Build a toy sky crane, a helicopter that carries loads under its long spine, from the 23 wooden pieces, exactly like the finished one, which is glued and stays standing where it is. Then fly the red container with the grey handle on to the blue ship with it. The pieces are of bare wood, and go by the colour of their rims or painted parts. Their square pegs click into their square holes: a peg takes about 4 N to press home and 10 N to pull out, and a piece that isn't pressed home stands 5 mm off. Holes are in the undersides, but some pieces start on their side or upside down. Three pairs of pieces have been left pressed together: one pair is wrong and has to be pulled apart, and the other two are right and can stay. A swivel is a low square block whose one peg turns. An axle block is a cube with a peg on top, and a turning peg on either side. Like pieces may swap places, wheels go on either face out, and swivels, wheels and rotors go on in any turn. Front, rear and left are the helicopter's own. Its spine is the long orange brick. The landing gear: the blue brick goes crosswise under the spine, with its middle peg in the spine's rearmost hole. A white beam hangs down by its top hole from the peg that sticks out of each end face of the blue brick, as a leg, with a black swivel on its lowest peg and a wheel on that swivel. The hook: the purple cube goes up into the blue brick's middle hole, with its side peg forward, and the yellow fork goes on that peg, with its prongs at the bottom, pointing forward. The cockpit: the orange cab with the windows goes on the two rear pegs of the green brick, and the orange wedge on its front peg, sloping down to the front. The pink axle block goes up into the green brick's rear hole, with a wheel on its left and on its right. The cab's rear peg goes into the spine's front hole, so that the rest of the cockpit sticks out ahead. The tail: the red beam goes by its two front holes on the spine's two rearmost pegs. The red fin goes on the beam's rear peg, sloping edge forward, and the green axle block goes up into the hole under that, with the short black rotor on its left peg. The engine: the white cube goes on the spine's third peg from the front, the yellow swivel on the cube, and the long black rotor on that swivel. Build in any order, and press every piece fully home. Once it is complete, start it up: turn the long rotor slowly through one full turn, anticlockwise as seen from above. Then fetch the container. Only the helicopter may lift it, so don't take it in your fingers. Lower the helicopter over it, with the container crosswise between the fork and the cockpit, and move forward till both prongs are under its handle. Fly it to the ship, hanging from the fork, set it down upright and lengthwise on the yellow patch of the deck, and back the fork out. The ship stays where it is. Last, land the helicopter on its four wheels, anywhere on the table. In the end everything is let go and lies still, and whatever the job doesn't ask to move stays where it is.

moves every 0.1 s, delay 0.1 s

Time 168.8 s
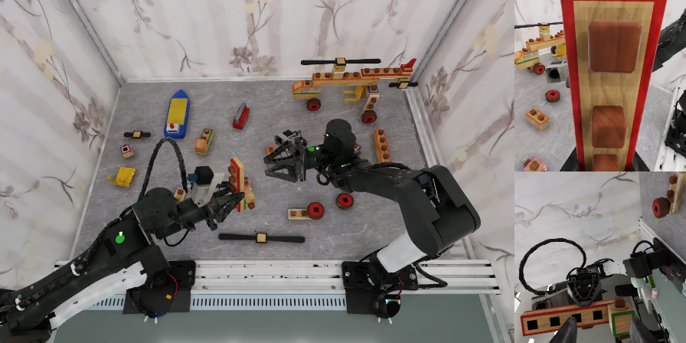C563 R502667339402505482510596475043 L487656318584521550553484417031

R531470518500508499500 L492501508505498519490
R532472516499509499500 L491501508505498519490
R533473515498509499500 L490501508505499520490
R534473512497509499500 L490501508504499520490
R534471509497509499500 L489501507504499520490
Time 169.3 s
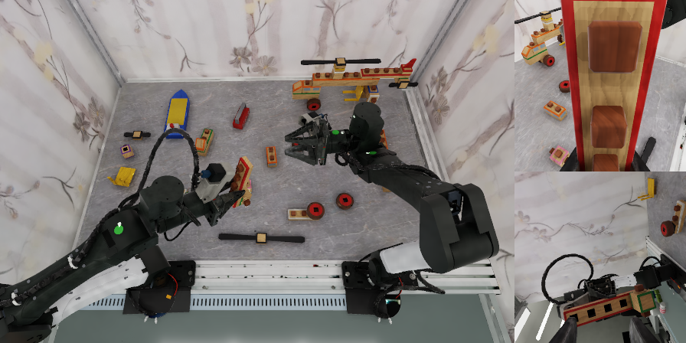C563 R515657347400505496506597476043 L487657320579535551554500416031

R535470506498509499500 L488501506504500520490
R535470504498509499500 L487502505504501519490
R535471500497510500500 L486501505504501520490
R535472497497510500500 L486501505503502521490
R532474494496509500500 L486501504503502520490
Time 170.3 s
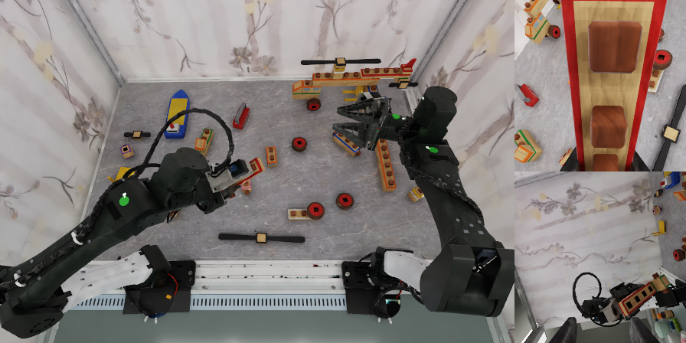C563 R541637351403505525499597477043 L483659325557567548537531412031

R500497495496499501500 L486506507500508529490
R500496495497499500500 L495509513499509529490
R500497496497499500500 L501512518498509528490
R500496496 L505515522498510528490
R500497497 L507517523498511527490
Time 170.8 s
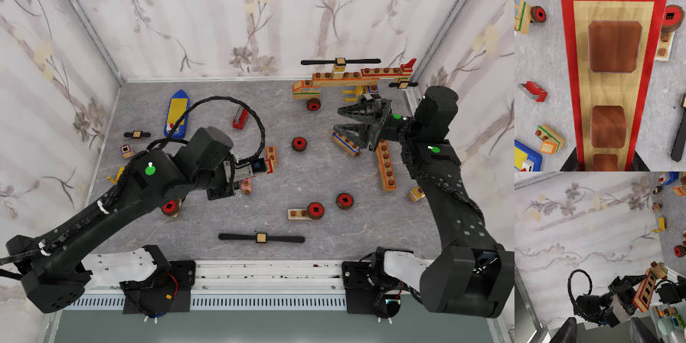C563 R541637350403505524499596474043 L487662330541581542517538409031

R500498497 L507519523497512527490
R500498499 L507520522497512526490
L506524521496513526490
L504527519495513526490
L497518510496509520490
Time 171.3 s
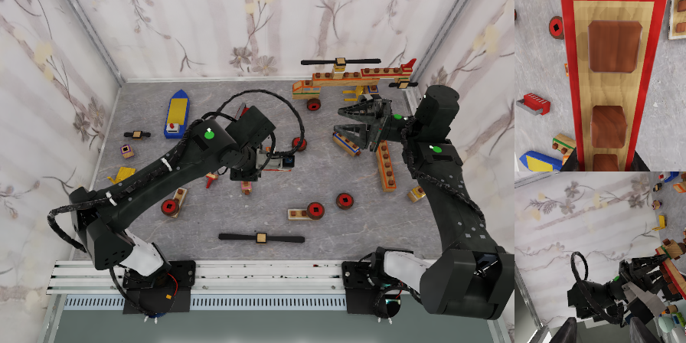C563 R541636350403506523499596474043 L497673343521592534488536408031

L496519509496510520490
L496521509495511521490
L496517508495509518490
L495526508494509520490
L493530506493510522490
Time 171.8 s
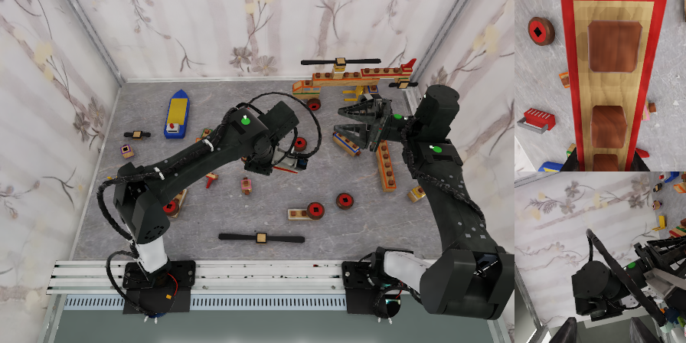C563 R541636350403506523499597474043 L502682349509595529473531409031

L493522505494509519490
L493527505493510519490
L491530503492511521490
L491524502493510519490
L490530501491510520490
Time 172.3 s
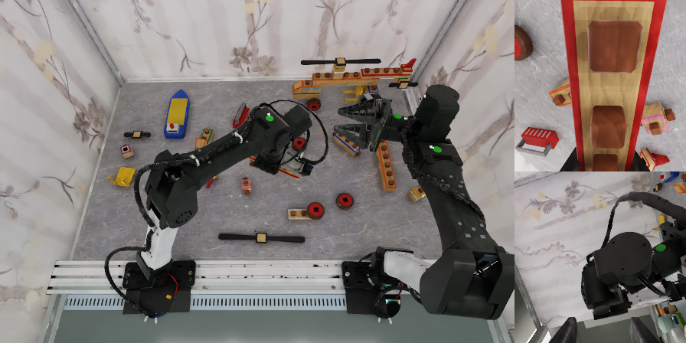C563 R541636350403506523499597474043 L506694355497597525458522412031

L488531499490511521490
L488524497491510518490
L485524494492508517490
L482520491492507516490
L484514492494505514490
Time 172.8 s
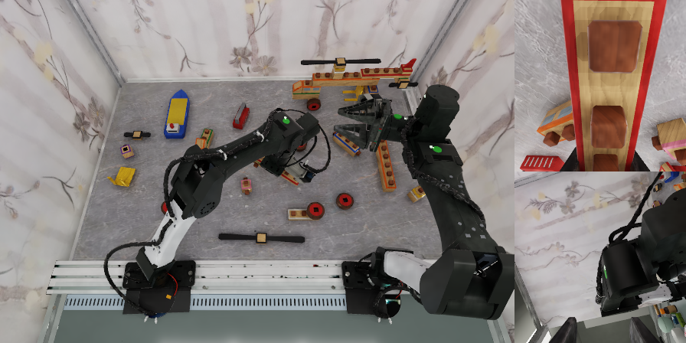C563 R541636350403506523499597474043 L508708358487597520445510417031

L484513491495504512490
L484512490495502511490
L484511490496501509490
L483513489495501510490
L482513489495501510490
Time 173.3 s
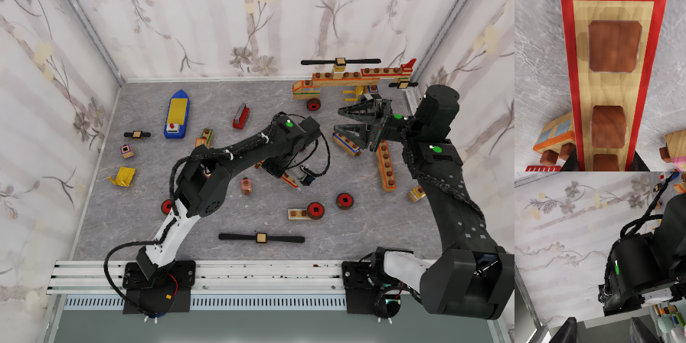C563 R541636350403506523499597474043 L508712359485597520443508418031

L483512489495501510490
L482512489495500509490
L482514489495500510490
L482512488495500510490
L483508489495500509490
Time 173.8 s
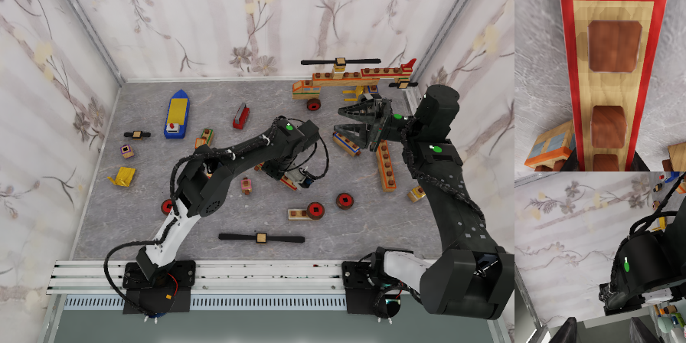C563 R541636350403506523499597474043 L509715359485597520442508419031

L482506488495500509490
L482504488495500509490
L482504488495500510490
L482502488495500510490
L483502488495500509490
